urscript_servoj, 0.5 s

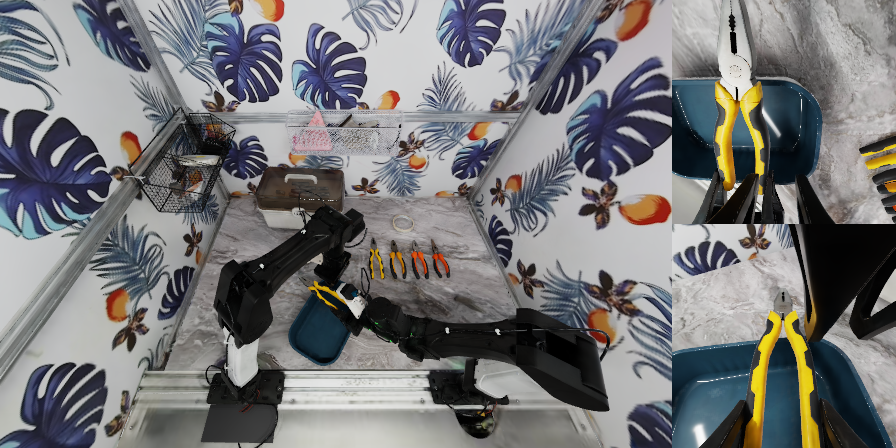R joints 65 86 30 31 8 5, 198 49 107, 51 75 -43, 82 -58 -3, 51. L joints -40 112 104 -87 3 -100, 258 69 147, -9 2 -100, 86 -50 -8, 26. Camera -53 60 802, 62 0 -78, 0 -100 0
servoj([1.1313, 1.4959, 0.5176, 0.5416, 0.1420, 0.0874]) # right
rq_move(117) # right
servoj([-0.7054, 1.9501, 1.8092, -1.5103, 0.0442, -1.7540]) # left
rq_move(185) # left

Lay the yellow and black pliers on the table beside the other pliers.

servoj([0.9852, 1.1442, 0.2868, 0.4268, 0.1195, 0.0693]) # right
rq_move(231) # right
servoj([-0.7032, 1.9710, 1.8418, -1.5720, 0.0449, -1.7506]) # left
